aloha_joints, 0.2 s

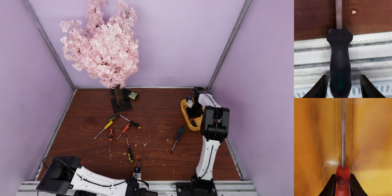R joints -8 125 97 -57 -1 -18, 429 -364 27, 6 2 -100, 16 -99 -1, 20. L joints -99 102 62 -50 -9 -93, -23 1 21, 14 -3 -99, -10 -100 2, 52. Camera -125 -54 860, 66 0 -75, 0 -100 0
[-1.723, 1.774, 1.080, -0.864, -0.150, -1.628, 0.59, -0.147, 2.181, 1.699, -0.996, -0.021, -0.310, 0.23]

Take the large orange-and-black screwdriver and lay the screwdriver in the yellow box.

[-1.713, 1.773, 1.061, -0.859, -0.146, -1.618, 0.59, -0.150, 2.191, 1.677, -0.981, -0.019, -0.321, 0.00]
